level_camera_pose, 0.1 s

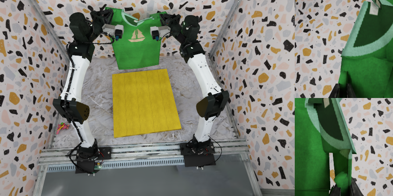R 72 458 707, -60 -11 80, 2 -99 -12, 12. L -166 431 693, 54 -14 83, -4 98 19, 11. Camera 960, 0 87 49, 100 -1 0
R518615427440489580502401488012 L458608423554486583496598519011

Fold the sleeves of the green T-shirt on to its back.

R518616432445487582501401485000 L457610427554488584497599515000
